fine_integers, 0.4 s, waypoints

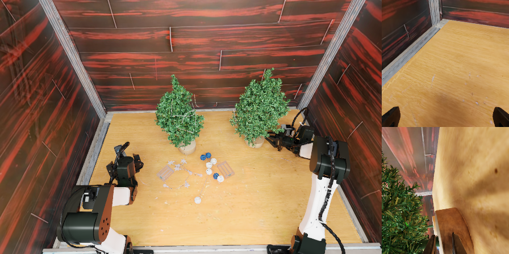R 534 -323 35, 60 77 -21, -14 -16 -98, 18. L 377 369 86, 83 41 -37, 42 -91 -5, 91. Camera -122 47 879, 65 1 -76, -1 -100 -3
53391,-32251,3507,-17078,6031,-4644,1807,37687,36865,8641,-23434,-4765,-15682,9060

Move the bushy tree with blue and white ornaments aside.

50650,-29867,3977,-16628,7847,-5903,1786,37687,36870,8645,-23432,-4768,-15682,9060
